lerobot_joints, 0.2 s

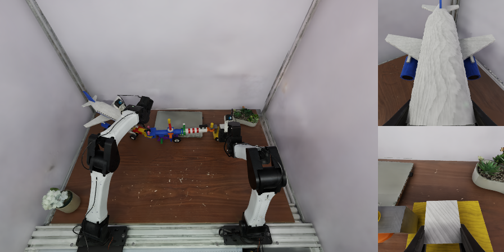R joints 4 108 55 21 0 1, 503 -265 90, 85 6 -52, 7 -100 0, 40. L joints -17 134 120 -55 -58 -65, 534 295 161, 44 76 -49, 87 -49 1, 68. Camera -120 -53 896, 63 -1 -78, -1 -100 1
{"right_j1.pos": 4.2, "right_j2.pos": 107.8, "right_j3.pos": 55.1, "right_j4.pos": 21.2, "right_j5.pos": 0.2, "right_j6.pos": 1.3, "right_grip.pos": 42, "left_j1.pos": -16.8, "left_j2.pos": 133.8, "left_j3.pos": 119.9, "left_j4.pos": -54.6, "left_j5.pos": -58.2, "left_j6.pos": -65.4, "left_grip.pos": 72}

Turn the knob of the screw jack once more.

{"right_j1.pos": 4.0, "right_j2.pos": 109.0, "right_j3.pos": 54.7, "right_j4.pos": 22.1, "right_j5.pos": 0.0, "right_j6.pos": 1.3, "right_grip.pos": 28, "left_j1.pos": -16.9, "left_j2.pos": 134.0, "left_j3.pos": 120.4, "left_j4.pos": -54.9, "left_j5.pos": -57.5, "left_j6.pos": -64.7, "left_grip.pos": 64}
